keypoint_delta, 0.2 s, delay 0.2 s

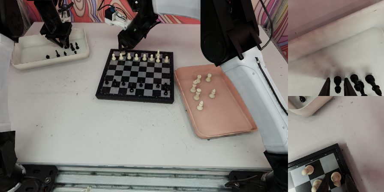R -78 430 621, -51 82 27, 47 0 88, 24. L -324 463 681, 1 98 17, 100 0 -8, 19. Camera 483, 0 75 66, 100 0 0

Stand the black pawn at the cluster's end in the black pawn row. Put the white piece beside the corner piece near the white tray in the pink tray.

R500504500499501496503502504 L500496499496500503505500502
